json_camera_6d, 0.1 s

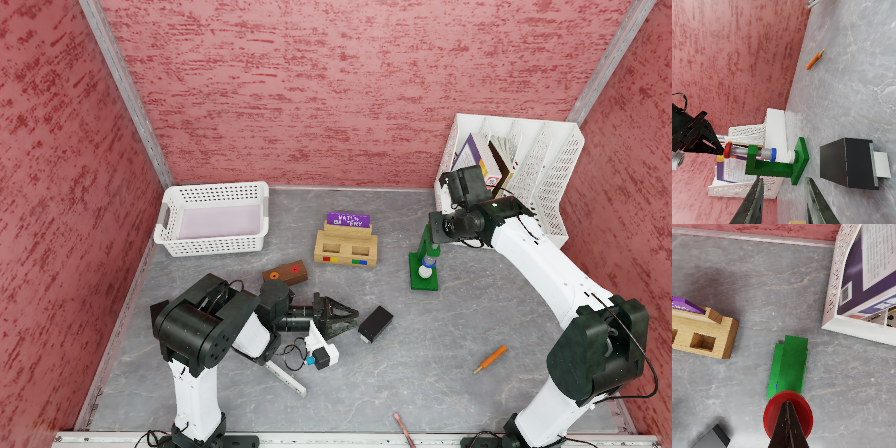R 241 12 879, -9 10 99, 99 -7 10, 0. L 35 210 842, 99 3 12, -10 79 61, 30. Camera 884, 2 -64 -77
{"right": {"position": [0.241, 0.012, 0.879], "rotation": [-0.081, -0.993, 0.090, 0.993, -0.073, 0.097], "gripper": 0.000}, "left": {"position": [0.035, 0.210, 0.842], "rotation": [0.076, 0.615, -0.785, -0.099, 0.788, 0.607], "gripper": 0.030}}

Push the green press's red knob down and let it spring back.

{"right": {"position": [0.240, 0.041, 0.901], "rotation": [-0.097, -0.984, 0.150, 0.991, -0.082, 0.102], "gripper": 0.000}, "left": {"position": [0.035, 0.210, 0.842], "rotation": [0.076, 0.615, -0.785, -0.099, 0.788, 0.608], "gripper": 0.031}}
